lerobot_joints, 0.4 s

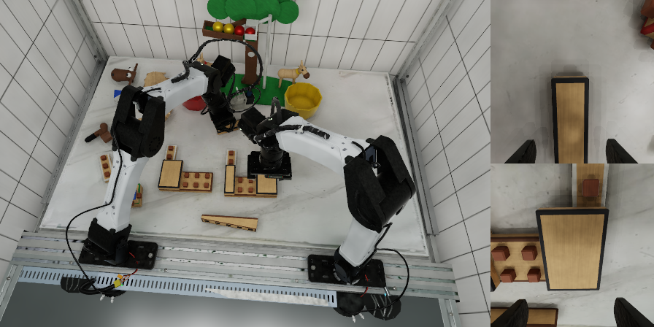R joints 44 101 73 -61 1 42, 229 -82 83, 1 1 -100, 5 -100 -1, 70. L joints -25 136 114 -56 10 41, 446 57 36, 9 -24 -97, -93 -37 1, 59. Camera -147 -41 847, 48 3 -88, 7 -100 1
{"right_j1.pos": 44.5, "right_j2.pos": 101.2, "right_j3.pos": 73.3, "right_j4.pos": -61.4, "right_j5.pos": 0.6, "right_j6.pos": 41.5, "right_grip.pos": 76, "left_j1.pos": -25.1, "left_j2.pos": 136.3, "left_j3.pos": 114.0, "left_j4.pos": -55.8, "left_j5.pos": 10.2, "left_j6.pos": 41.4, "left_grip.pos": 64}

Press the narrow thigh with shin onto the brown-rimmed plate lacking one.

{"right_j1.pos": 44.5, "right_j2.pos": 101.2, "right_j3.pos": 73.3, "right_j4.pos": -61.4, "right_j5.pos": 0.6, "right_j6.pos": 41.5, "right_grip.pos": 75, "left_j1.pos": -25.8, "left_j2.pos": 138.7, "left_j3.pos": 112.8, "left_j4.pos": -52.9, "left_j5.pos": 9.6, "left_j6.pos": 40.2, "left_grip.pos": 63}
